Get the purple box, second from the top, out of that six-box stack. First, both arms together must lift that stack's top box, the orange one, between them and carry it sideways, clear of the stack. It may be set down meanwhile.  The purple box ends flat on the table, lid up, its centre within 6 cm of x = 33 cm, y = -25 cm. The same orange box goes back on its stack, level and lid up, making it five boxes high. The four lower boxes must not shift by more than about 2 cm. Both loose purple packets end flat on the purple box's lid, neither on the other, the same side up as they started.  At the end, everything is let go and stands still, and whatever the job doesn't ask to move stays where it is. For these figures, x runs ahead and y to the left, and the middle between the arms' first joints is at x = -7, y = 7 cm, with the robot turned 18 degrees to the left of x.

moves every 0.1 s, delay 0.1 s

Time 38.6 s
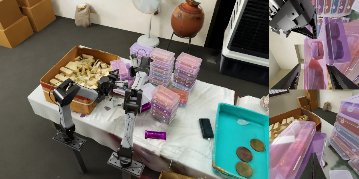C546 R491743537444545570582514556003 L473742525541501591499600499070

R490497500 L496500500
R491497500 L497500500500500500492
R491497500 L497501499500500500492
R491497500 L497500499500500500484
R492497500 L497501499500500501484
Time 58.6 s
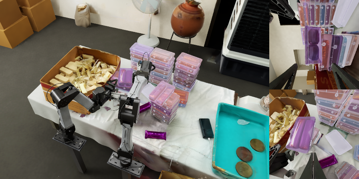C546 R504737506476568569597522511003 L472752509552503585498600498088

R500481454496525501540 L518497514501489499500
R497494455495525502540 L516499513501489499500
R494502456495525501540 L510501511500491499500
R495504454495525501533 L505501509500493500500
R496506454496526500521 L502500507500495500492
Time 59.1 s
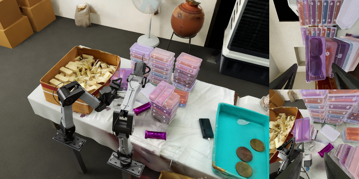C546 R503727489497569572597521484062 L479751511545502589499600499088

R498508454497526499506 L504500506500496499492
R500514454497527499500 L505500506501497499484
R503518454497527499500 L505500505501497499484
R506523456498527499500 L503500504500498499484
R508525458498526499500 L501498502500499499484
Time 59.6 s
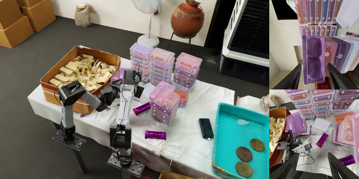C546 R501729472518571568589518457075 L479752512542502591498600499064

R511529459498525499500 L501497502501499499484
R512531461498525499500 L501499501500500500484
R514533463498524499500 L501500500500500500484
R515533464498524499500 L501499500500500500486
R516534465498524499500 L500499500500500500487
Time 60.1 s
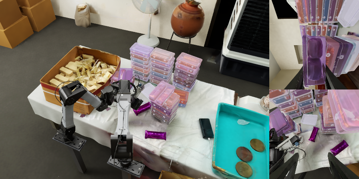C546 R504739458536573558574516434075 L479752513541501591499600499041

R516535467498524498500 L500499500500501500492
R518535469498524498500 L500499500500501500492
R520536469498524497500 L501499500500501500492
R522535470497525497500 L500493500
R525534471497526497500 L500488500
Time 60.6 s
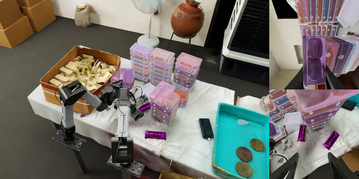C546 R509752447550575543553512416075 L479752513541502591499600499041

R527534474497527497500 L499481499
R529537474495527497500 L498475499
R530537477495527497500 L498472498502500497490
R530535479496526497500 L498470499503500496490
R529535481496524497500 L499471499503500495490
